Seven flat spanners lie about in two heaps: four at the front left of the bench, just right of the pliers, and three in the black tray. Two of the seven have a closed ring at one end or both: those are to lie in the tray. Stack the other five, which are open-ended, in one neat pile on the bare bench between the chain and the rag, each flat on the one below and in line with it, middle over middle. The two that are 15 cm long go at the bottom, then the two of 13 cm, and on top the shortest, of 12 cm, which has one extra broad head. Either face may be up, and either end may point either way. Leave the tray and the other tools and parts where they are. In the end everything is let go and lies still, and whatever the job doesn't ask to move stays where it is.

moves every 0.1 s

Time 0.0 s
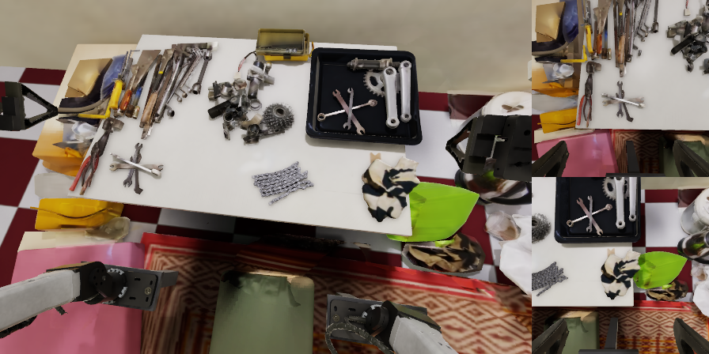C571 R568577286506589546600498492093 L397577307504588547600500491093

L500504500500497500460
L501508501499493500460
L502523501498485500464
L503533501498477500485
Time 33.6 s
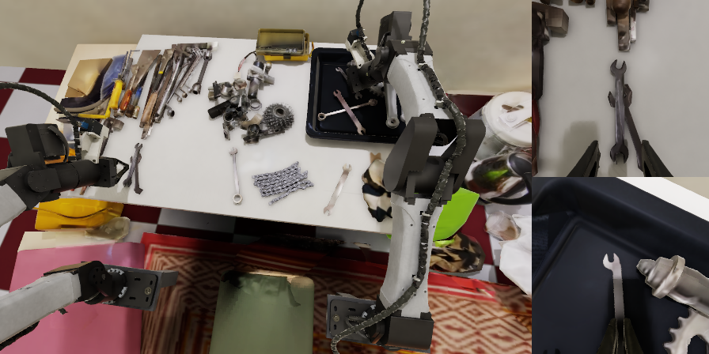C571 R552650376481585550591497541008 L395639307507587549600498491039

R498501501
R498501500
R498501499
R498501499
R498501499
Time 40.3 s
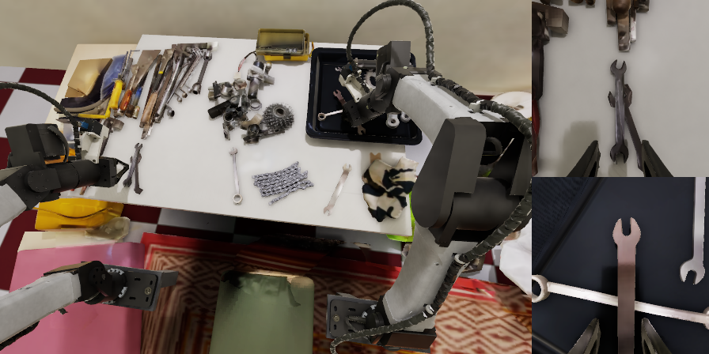C571 R549650346482592535587498549038 L395639307507587549600498491039

R500497502
R500497502
R500497502
R500497502
R500498502
R500498502
R500497502
R500498501
hold
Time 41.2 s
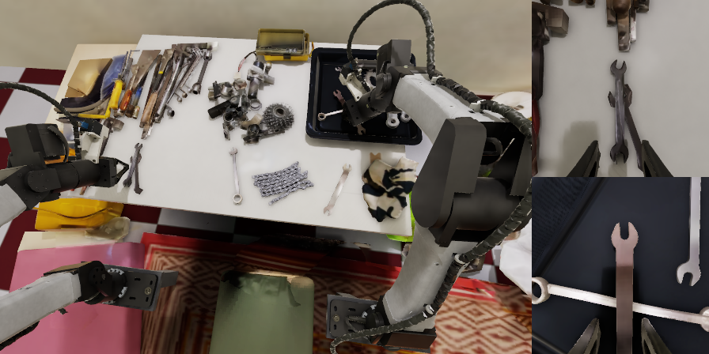C571 R549650347482592536587498549038 L395639307507587549600498491039

hold
hold
R500500499500500500462
R500500499500500500462
R500500499500500500482
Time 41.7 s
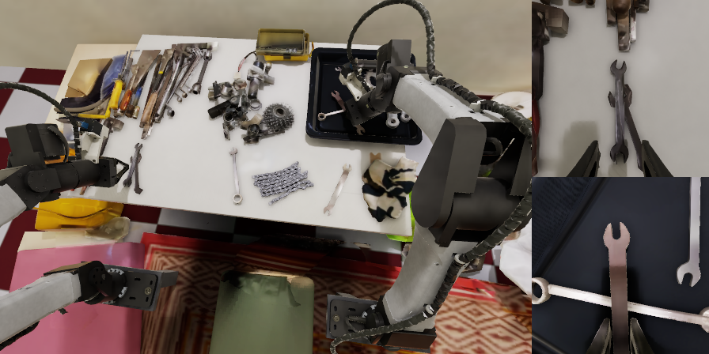C571 R549649347482592536587498549019 L395639307507587549600498491039

R500501499500500500481
R500501499500500500481
hold
R500490499
R500479499
R500454499
R500430498
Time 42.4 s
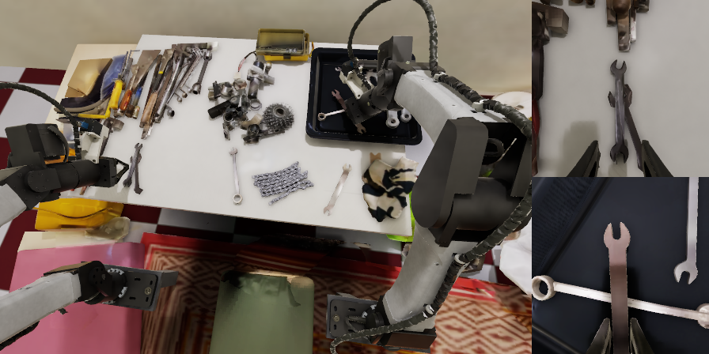C571 R549646347482592534587499549019 L395639307507587549600498491039

R499423488501505499490
R497426475501510499490
R496452449498520499490
R494478432496527498490
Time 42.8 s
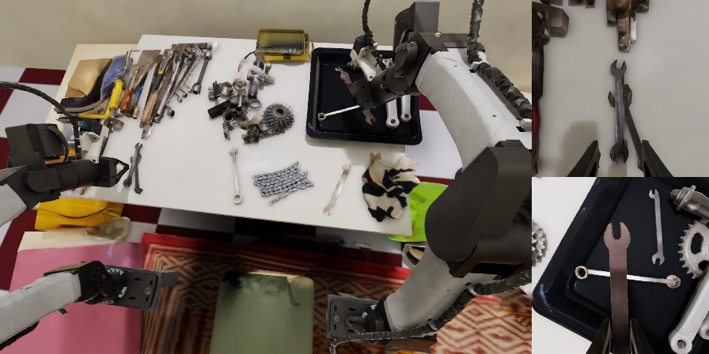C571 R548627339486592537592499539019 L395639307507587549600498491039

R493503419494534498490
R495508423498538497490
R498507430502541497490
R500504434504543497490
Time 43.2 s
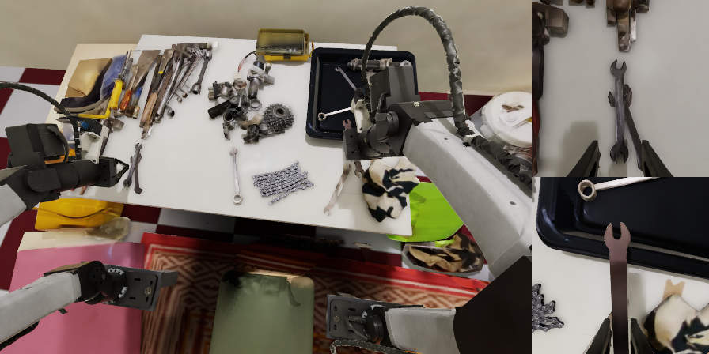C571 R542633309498596529600500508019 L395639307507587549600498491039

R501504437505544497490
R502506437505543497490
R504507446504539497490
R506507455504534497490
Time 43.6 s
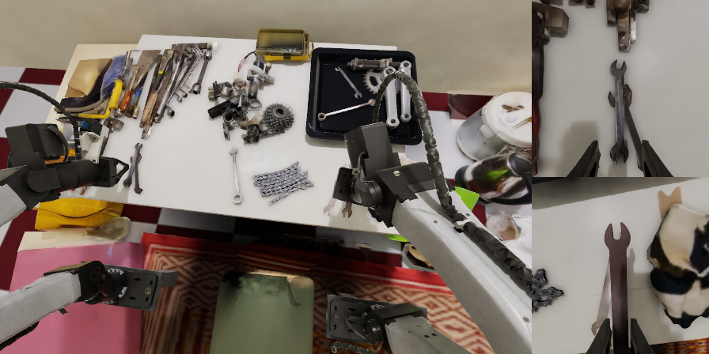C571 R538637289509596528596499474019 L395639307507587549600498491039

R508505470503527497490
R508505478502520496490
R509501488502514496490
R508499494502509496490
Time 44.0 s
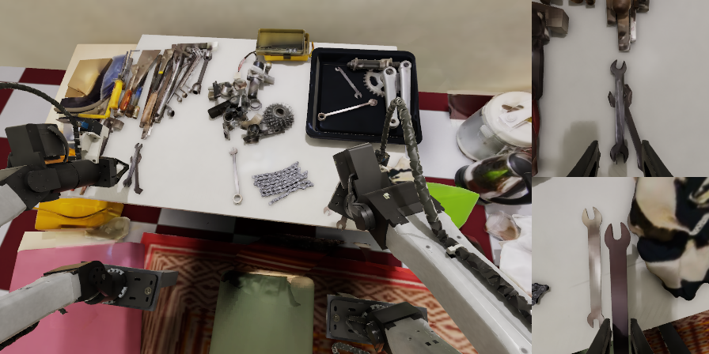C571 R538640283513596526590499457019 L395639307507587549600498491039

R509497497502505496490
R508496498502503496490
R508496498502502495490
R508496498502502495490
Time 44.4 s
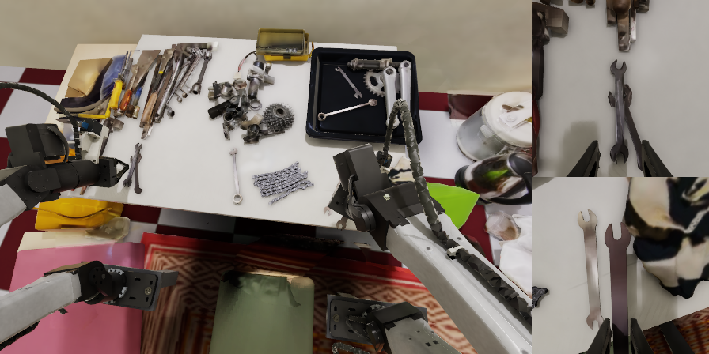C571 R539639283514595526589499454019 L395639307507587549600498491039

R506497498501501496490
R504498498
R502500498
hold
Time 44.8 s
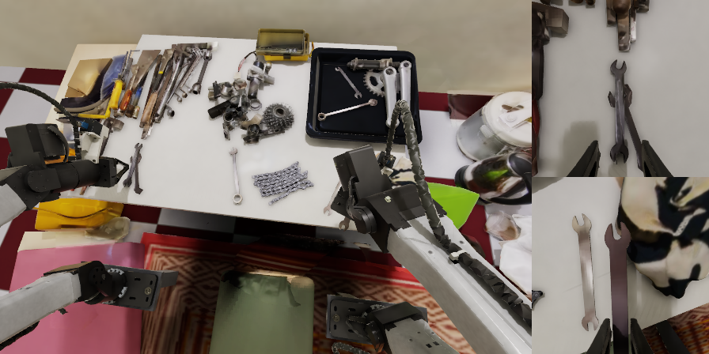C571 R540639282518595527588497453019 L395639307507587549600498491039

hold
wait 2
R497502504
R495504509
R489510519500499501490
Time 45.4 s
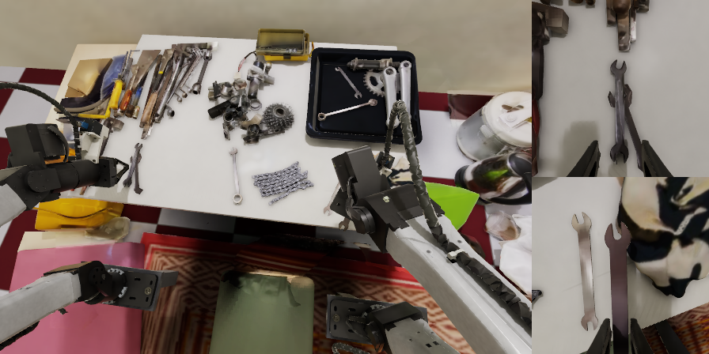C571 R539640282518595526589496454019 L395639307507587549600498491039

R484515531
R481518537502498501490
R481518539504499502490
R486514529505499502490
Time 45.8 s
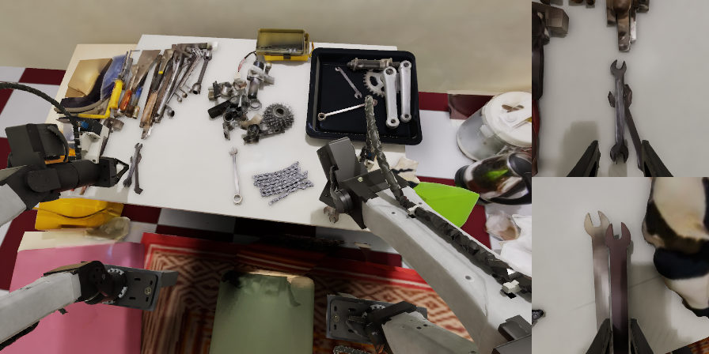C571 R536647288518596523590493456019 L395639307507587549600498491039

R491510522505500502490
R494505516505500502490
R495506512503500502490
R497506509
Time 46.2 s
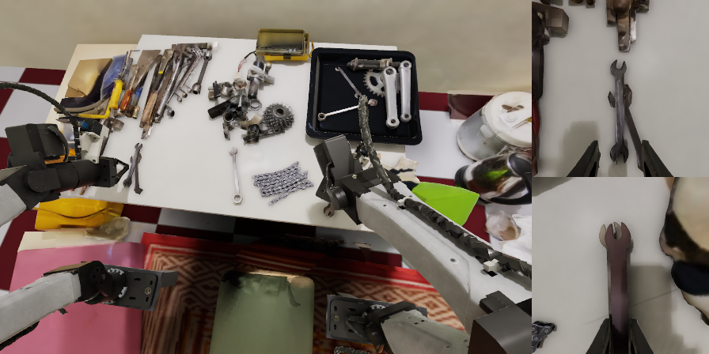C571 R534648292517595526590496456019 L395639307507587549600498491039

R498506506
R498504505
R498504504
R498504504
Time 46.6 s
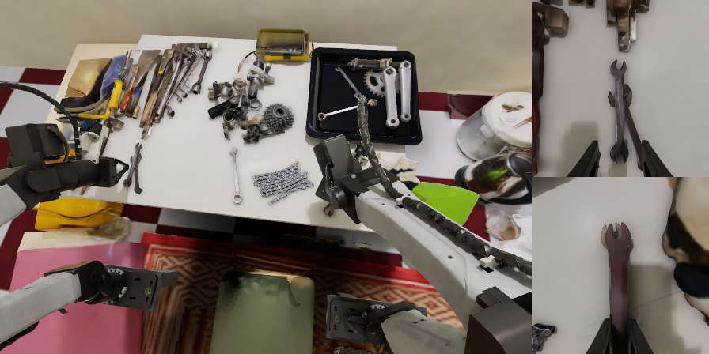C571 R534649292517595526590496456019 L395639307507587549600498491039

R498504504
R498503503
R498501503
R499499503
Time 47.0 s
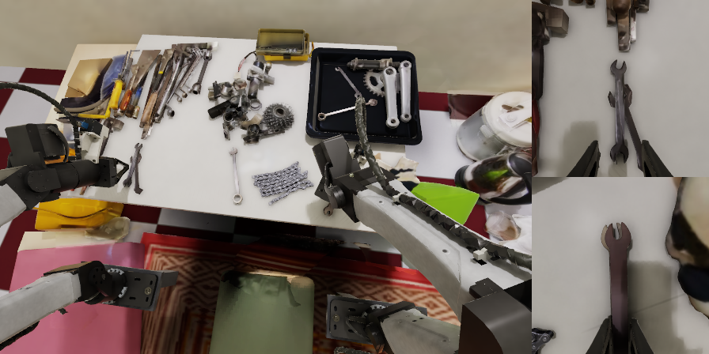C571 R534650292517595526590496456019 L395639307507587549600498491039

R499499502
R499499502
R498499502
R499499502
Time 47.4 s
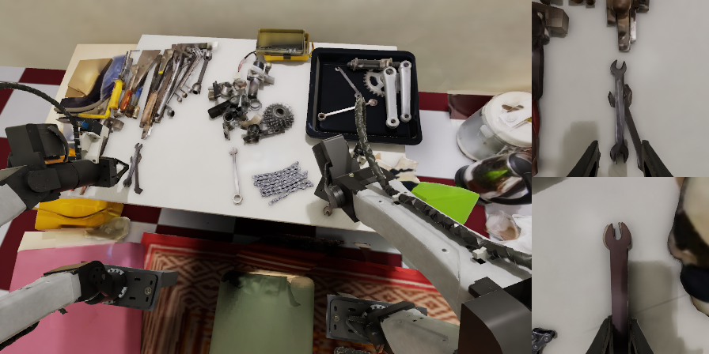C571 R534650293517595526590496456019 L395639307507587549600498491039

R499499501
hold
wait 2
R500499500501500500520
R500499500500500500520
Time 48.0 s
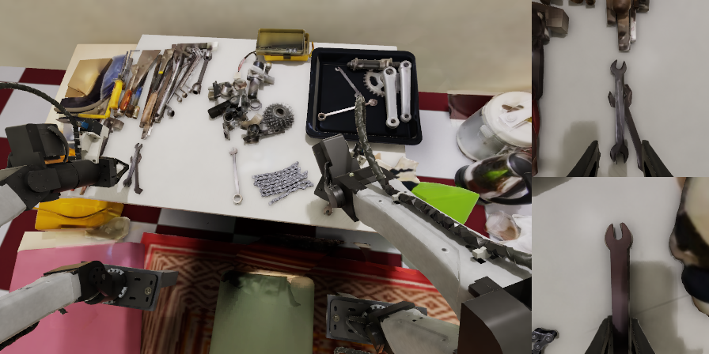C571 R533650293516595526590497456029 L395639307507587549600498491039

R501499500500500500518
hold
R501493499
R500488499
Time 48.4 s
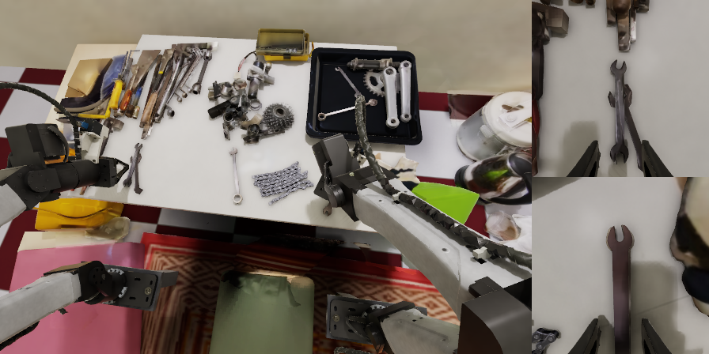C571 R533649293516595527590497456038 L395639307507587549600498491039

R500479499
R501473498
R504470507500496499500
R507471516500493499500
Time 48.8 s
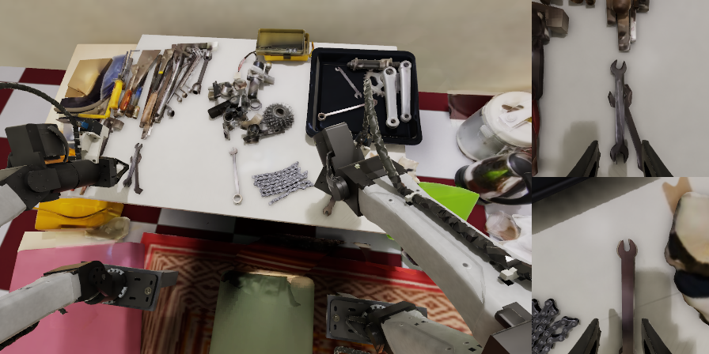C571 R533641297515594530590499457038 L395639307507587549600498491039

R513477535500485498500
R517482549501479497500
R518491560500473496500
R516496565501468496500
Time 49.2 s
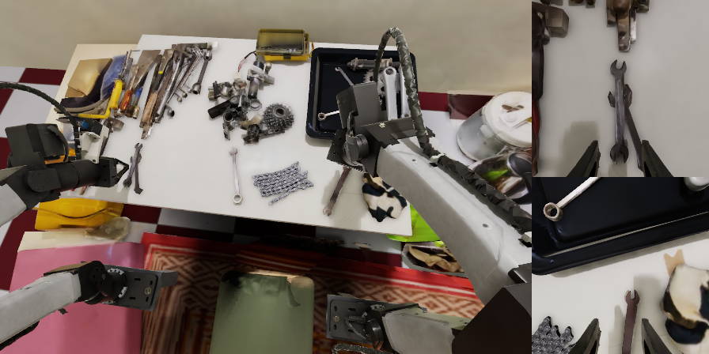C571 R539634313512593535596498471038 L395639307507587549600498491039

R514496569502466497500
R512495572504465498500
R510497570505466499500
R509501565504467500500
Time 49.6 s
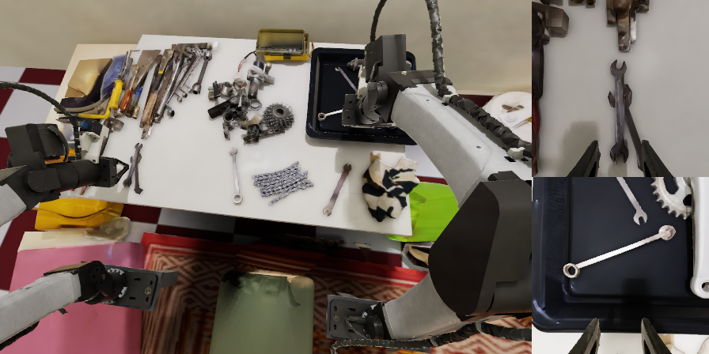C571 R546632337504591542600497498038 L395639307507587549600498491039

R507506557503469500500
R506509552502470501500
R505513544501473501500
R504515539500475502500
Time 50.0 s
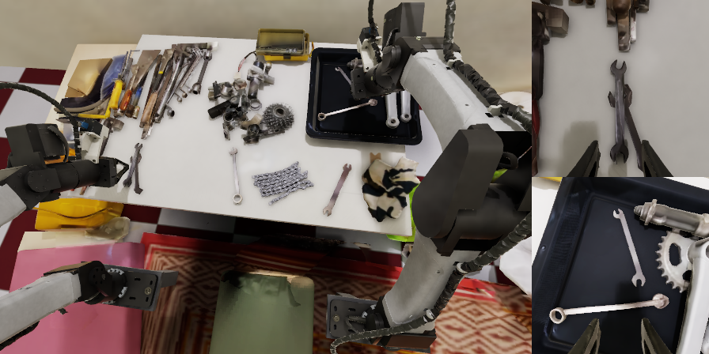C571 R551633356493588547597495523038 L395639307507587549600498491039

R502516532499477502500
R501516528498480502500
R500516520497482502500
R499516515497485503500
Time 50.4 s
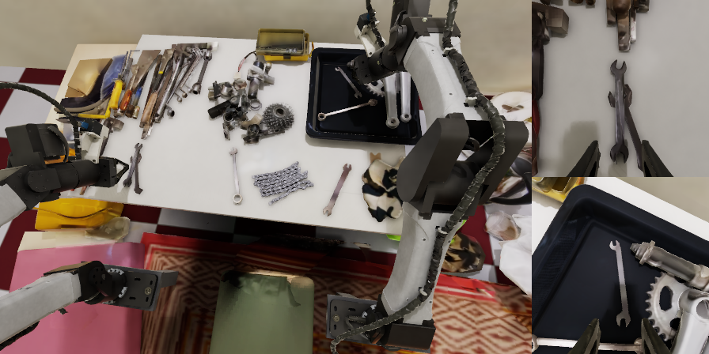C571 R554634369486586548592493539038 L395639307507587549600498491039

R498516507496487503500
R498516503495490503500
R497515497495492503500
R496515493494495503500
